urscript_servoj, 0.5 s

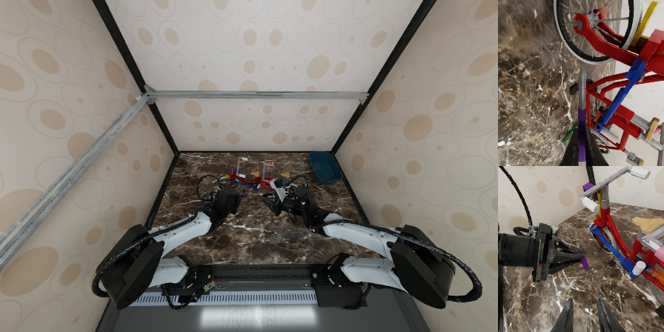R joints 38 77 32 26 -21 9, 274 -14 182, 47 83 -31, 79 -55 -28, 25. L joints -37 79 34 7 -11 -102, 322 108 117, 74 -31 -60, 58 -16 80, 7. Camera -55 63 793, 65 -1 -76, -1 -100 1
servoj([0.6666, 1.3504, 0.5582, 0.4495, -0.3731, 0.1562]) # right
rq_move(187) # right
servoj([-0.6392, 1.3753, 0.5963, 0.1288, -0.1940, -1.7797]) # left
rq_move(235) # left

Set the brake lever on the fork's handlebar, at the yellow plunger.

servoj([0.6407, 1.3455, 0.5457, 0.4468, -0.4444, 0.1981]) # right
rq_move(188) # right
servoj([-0.7790, 1.3214, 0.5290, 0.3760, -0.2239, -1.7345]) # left
rq_move(255) # left
